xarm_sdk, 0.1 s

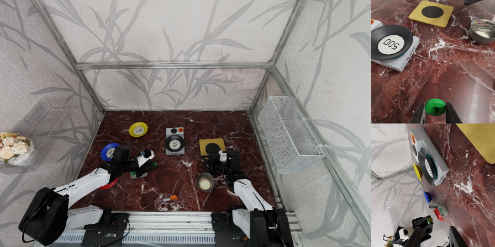R 270 -170 121, 54 73 -42, -46 -16 -87, 35. L 248 101 103, 29 -76 -58, -92 -39 6, 23. Camera -107 -85 905, 63 1 -78, 1 -100 -1
right.set_servo_cartesian([269.8, -170.3, 121.3, -115.6, 14.4, -43.3])
right.set_gripper_position(319)
left.set_servo_cartesian([247.7, 100.9, 103.5, 174.2, -54.5, -62.3])
left.set_gripper_position(206)

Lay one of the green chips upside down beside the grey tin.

right.set_servo_cartesian([267.2, -132.2, 143.9, -103.2, 11.3, -29.4])
right.set_gripper_position(325)
left.set_servo_cartesian([253.3, 64.3, 128.5, 167.5, -70.8, -61.7])
left.set_gripper_position(168)
